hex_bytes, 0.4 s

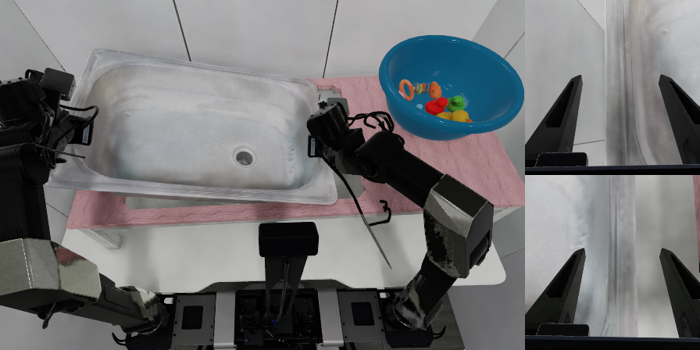R 137 583 445, -5 66 75, 100 4 3, 65. L -405 449 413, -29 50 82, 90 44 4, 67. Camera 804, -2 86 51, 100 3 0

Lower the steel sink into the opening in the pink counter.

80480487B7FE7F97FE5188057FC87A800800800527
